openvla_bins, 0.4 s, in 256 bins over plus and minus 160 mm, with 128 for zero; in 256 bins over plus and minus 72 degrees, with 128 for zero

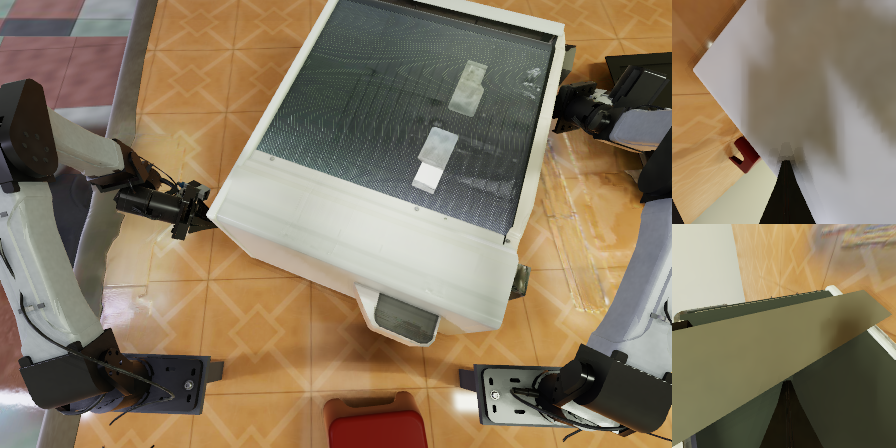R 496 -299 784, -26 -59 77, 9 78 62, 0. L -248 -3 722, 87 27 41, 45 -76 -47, 0. Camera 887, -1 -36 -93

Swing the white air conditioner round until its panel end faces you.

133 112 130 132 135 133 0 135 132 124 127 130 129 0
